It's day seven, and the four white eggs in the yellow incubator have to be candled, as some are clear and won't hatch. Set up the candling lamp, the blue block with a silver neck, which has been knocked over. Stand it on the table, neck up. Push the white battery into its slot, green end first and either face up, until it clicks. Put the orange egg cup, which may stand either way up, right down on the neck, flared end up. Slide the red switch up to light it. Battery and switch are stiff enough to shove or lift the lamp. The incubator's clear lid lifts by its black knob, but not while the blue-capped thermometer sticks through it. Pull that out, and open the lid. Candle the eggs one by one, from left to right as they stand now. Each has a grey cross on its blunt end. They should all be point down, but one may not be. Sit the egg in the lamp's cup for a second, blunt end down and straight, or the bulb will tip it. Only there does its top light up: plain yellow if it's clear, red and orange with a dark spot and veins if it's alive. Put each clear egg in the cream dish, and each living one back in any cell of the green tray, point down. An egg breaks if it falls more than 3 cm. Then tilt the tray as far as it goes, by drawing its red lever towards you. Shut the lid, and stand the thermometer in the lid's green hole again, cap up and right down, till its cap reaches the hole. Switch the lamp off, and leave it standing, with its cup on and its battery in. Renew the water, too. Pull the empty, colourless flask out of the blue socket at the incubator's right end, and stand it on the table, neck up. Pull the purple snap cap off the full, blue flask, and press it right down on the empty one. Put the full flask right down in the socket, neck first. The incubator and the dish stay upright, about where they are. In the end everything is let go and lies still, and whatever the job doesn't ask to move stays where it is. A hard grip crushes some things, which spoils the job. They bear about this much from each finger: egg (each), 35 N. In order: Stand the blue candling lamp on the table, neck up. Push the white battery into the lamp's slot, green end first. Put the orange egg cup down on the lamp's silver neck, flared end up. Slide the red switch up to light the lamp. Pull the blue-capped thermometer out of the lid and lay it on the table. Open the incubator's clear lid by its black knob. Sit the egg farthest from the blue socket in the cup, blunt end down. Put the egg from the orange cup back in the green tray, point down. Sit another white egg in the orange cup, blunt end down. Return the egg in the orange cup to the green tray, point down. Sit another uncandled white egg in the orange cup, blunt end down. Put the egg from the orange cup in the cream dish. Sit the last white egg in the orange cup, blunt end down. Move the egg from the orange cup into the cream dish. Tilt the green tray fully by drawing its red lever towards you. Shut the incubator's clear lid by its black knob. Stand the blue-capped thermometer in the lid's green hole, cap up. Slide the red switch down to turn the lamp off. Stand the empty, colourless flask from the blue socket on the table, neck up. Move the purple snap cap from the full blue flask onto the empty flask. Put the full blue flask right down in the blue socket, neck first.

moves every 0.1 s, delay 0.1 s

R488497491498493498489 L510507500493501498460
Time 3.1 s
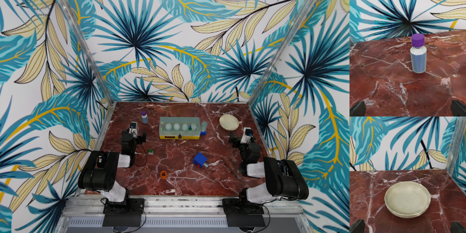C551 R600687372506511599600500494093 L440696381498533594599511498093

R475495482495486496489 L520515499486503495460
R477496482495487497494 L518512500487502495469
R471502479492484496500 L521511497485502494490
R467515477487481495500 L521514493481501494495
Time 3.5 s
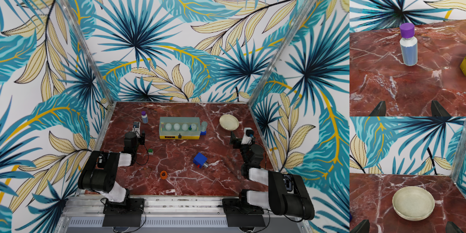C551 R596680368498508600600497502083 L445700381503544590600507494045

R471519480487484496500 L517511493484500495500
R468518477487482495500 L517511488482500496500
R465524474484481495500 L517513482479499497500
R470521477486484496500 L515509485483499497500
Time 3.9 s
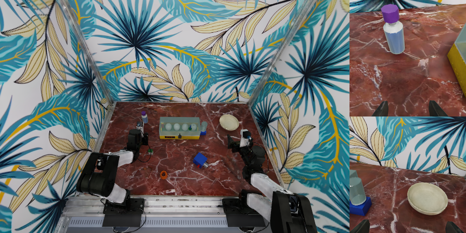C551 R587680362483516597598494518083 L452704378507559581599502490045

R468521474486483496500 L515507481482499498500
R466526472484481495500 L513508475479498498500
R471523476486484496500 L511505478483498499500
R470520474488483496500 L511501474482498500500
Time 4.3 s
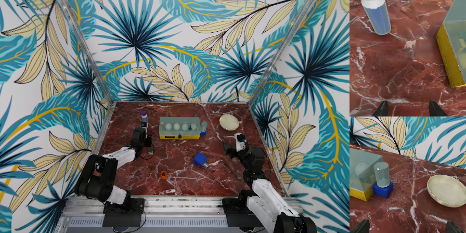C551 R578683355469525591594492534083 L458706373510571569599497488045

R468520473487483496500 L509502468480497501500
R472517476489484496500 L507500471482497501500
R471519474488484496500 L506497466481497502500
R470519473488484495500 L503496461480497504500
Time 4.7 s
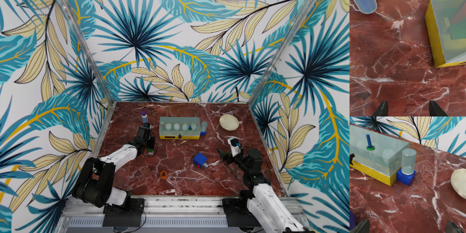C551 R570688348457534584588493548082 L462706365510582557599496489045

R471515474490485496500 L503495462481497504500
R472516474490485495500 L500492459481497505500
R475516475491487495500 L496491456481496506500
R475516476491487495500 L495490456482496506500
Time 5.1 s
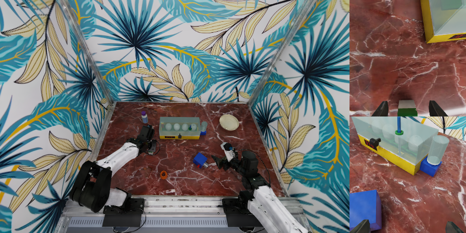C551 R560694340445544571578496563082 L465704355508591542599497489045

R485510484494492496500 L494492467487496505500
R490510488495494496500 L492495479491496504500
R491509489496495496500 L492497488495497504500
R489509488496494497500 L494496493497498503500
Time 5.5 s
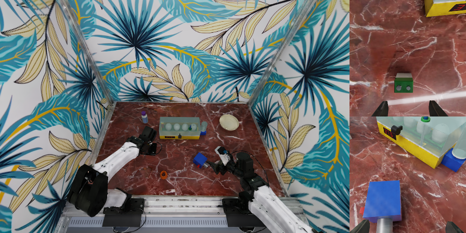C551 R555697335440549563572497570082 L464703348504595532600498491045

R491510489496495497500 L496495497499498502500
R493510491496497497500 L497494498
R495511492495497497500 L498495499
R495511492495498497500 L498496499
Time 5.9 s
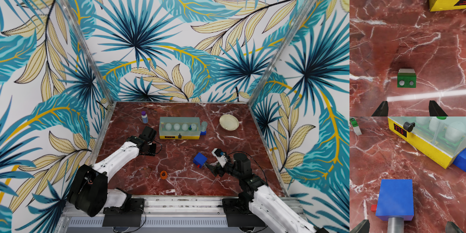C551 R551698332438551559567497574082 L463702347503595531600500492045

R496512492495498497500 L499498499
R495510492496498498500
R497509493496499498500
R499509495496500499500
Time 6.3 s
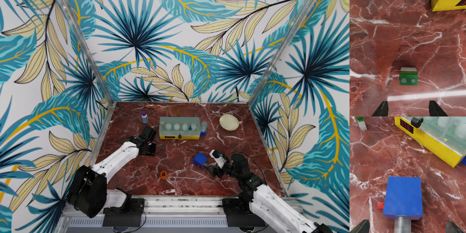C551 R550700331437553556565497576082 L463702347502595531600500493045

R500508496496500499500
R501508497496500499500
R501506497497500499500
R501505497
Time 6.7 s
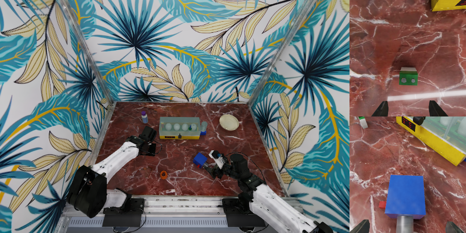C551 R549701331437554555565498576082 L463702347502595531600500493045

R501504497
R501504498
R501504498
R500503498
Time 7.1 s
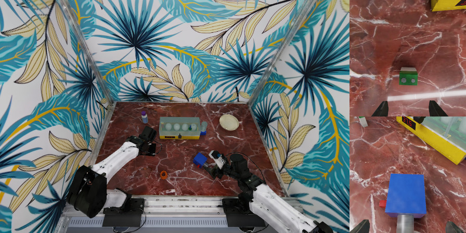C551 R550701330437555555565498576082 L463702347502595531600500493045

R500502498
hold
hold
hold
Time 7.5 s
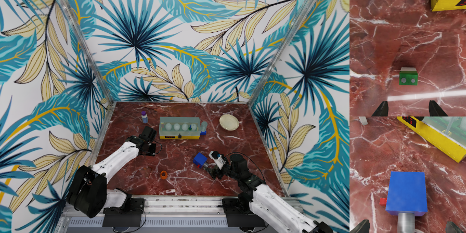C551 R550702330437556554565499576082 L463702347502595531600500493045

hold
R492505506
R485509511500501501500
R486508512
R487502517504503502500
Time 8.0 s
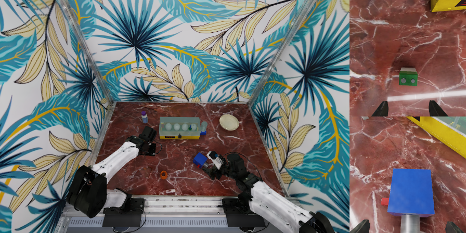C551 R547708329438562549563503577082 L463702347502595531600500493045

R488495521508503503500
R486493521508503503500
R489493517507502503500
R491492516507502503500
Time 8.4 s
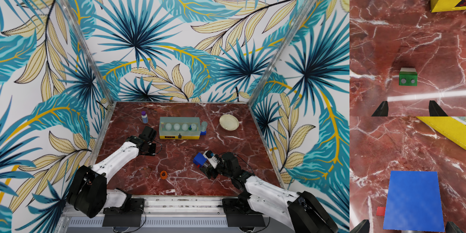C551 R544712332439562549564503576082 L463702347502595531600500493045

R492489516508502503500
R491492515507502502500
R491494514506502502500
R491493515506502502500
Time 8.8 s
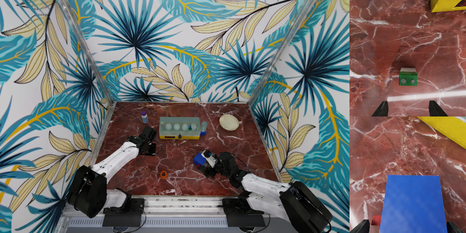C551 R543713334439561550565502576082 L463702347502595531600500493045

R492491515506502503500
R493489513506501503500
R494487512506501503500
R495487511506501502500
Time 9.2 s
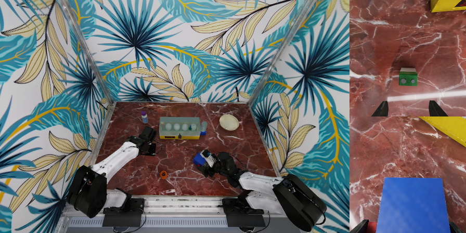C551 R542713335439560551565502576082 L463702347502595531600500493045

R496488510505501502500
R496488509505501502500
R496489509505501502500
R496490508504501501500
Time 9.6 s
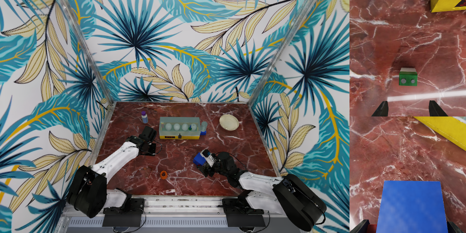C551 R541713336438559552565501576082 L463702347502595531600500493045

R497491507503501501500
R498494505
R500498502
hold
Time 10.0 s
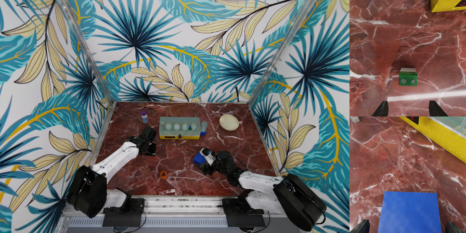C551 R541710338438557554566499575082 L463702347502595531600500493045

hold
hold
R500501499500500500460
R500501499500500500460
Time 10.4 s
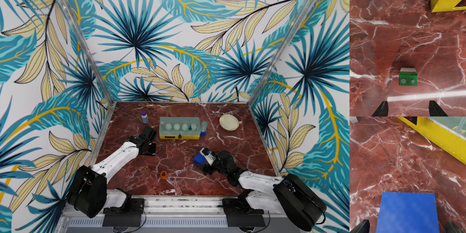C551 R541710338438557555566499575064 L463702347502595531600500493045

R500501499500500500460
R500501499500500500460
R500501499500499500460
R500501499500499500460
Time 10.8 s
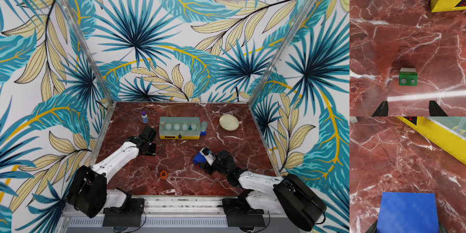C551 R541710338439557555566500575056 L463702347502595531600500493045

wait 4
R500488499
R499475498501498499490
R495471496503494493490
R490469498507489488490
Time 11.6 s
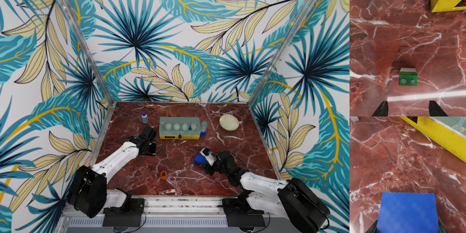C551 R541707336439558554565499576056 L463702347502595531600500493045

R488479498509486482490
R492490496509485478490
R494496496509485477490
R494496497510485477490
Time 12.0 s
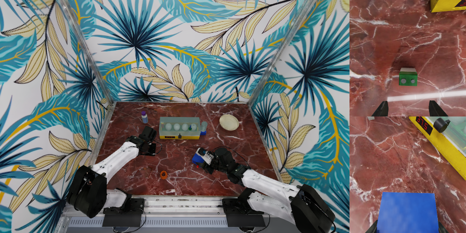C551 R536703334441565548550484585056 L463702347502595531600500493045

R493494499511484478490
R492492500511484479490
R492491501511483479490
R493491501511483479490
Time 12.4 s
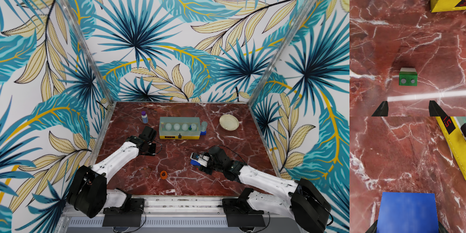C551 R533703332447574542530469590056 L463702347502595531600500493045

R493491501510482479490
R494492501510482479490
R494492500509482478490
R495493499509482478490
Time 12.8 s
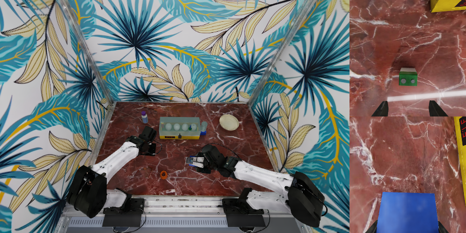C551 R530702331455581538505460591056 L463702347502595531600500493045

R495493499509482478490
R497494500508482478490
R498495500508483477490
R498494501508483477490
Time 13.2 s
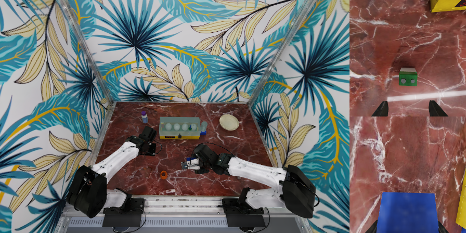C551 R526702330464587535479456588056 L463702347502595531600500493045

R499494500508482477490
R500495500508482477490
R501495500508482476490
R501496500508482475490
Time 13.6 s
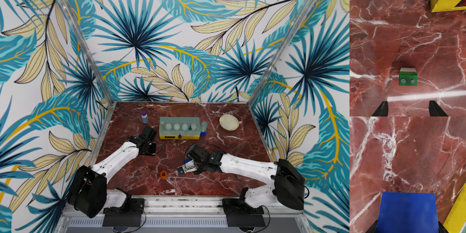C551 R523702329475591534455458579056 L463702347502595531600500493045

R502495501508482475490
R503495501509483475490
R505495501509483475490
R505495501509482474490
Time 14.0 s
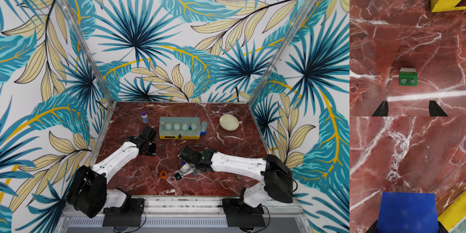C551 R520703328487592536434465567056 L463702347502595531600500493045

R506495502509482474490
R506494503510482473490
R507493503511482473490
R508493503511482473490
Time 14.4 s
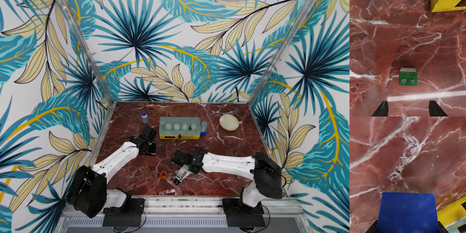C551 R517704327497591541418475551056 L463702347502595531600500493045

R508493503511482473490
R509493504512482473490
R509500505511484476490
R511505506510487479490
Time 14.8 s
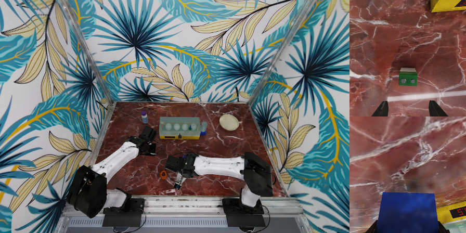C551 R515705326506588547407488534056 L463702347502595531600500493045

R511506507509491483490
R511506507507494487490
R512505505506496489490
R513506504505497490490
